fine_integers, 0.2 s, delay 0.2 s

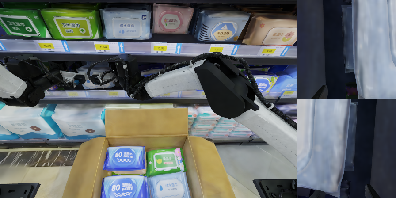R 476 145 104, 88 47 -11, 10 6 99, 50. L 467 309 115, 90 -43 -9, -7 5 -100, 51. Camera -73 2 431, 72 -2 -70, -2 -100 1
47641,14492,10440,9964,16632,14813,5012,46713,30928,11502,-9945,16146,-14626,5101

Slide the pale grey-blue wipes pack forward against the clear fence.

46799,15193,9577,9675,17315,14940,4963,46229,29959,9879,-10092,16848,-14770,4987
